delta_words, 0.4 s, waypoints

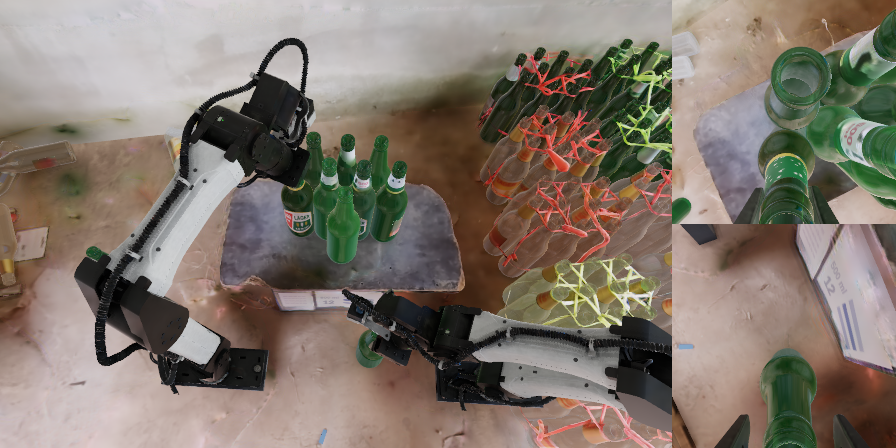R 90 848 174, -42 89 17, 38 0 92, 52. L -81 622 435, 20 89 41, 89 1 -45, 28. Camera 871, 0 89 45, 100 0 0

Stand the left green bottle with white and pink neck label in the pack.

R right 0 close 52 L right 1 down 6 away 2 tipnear 1 close 28
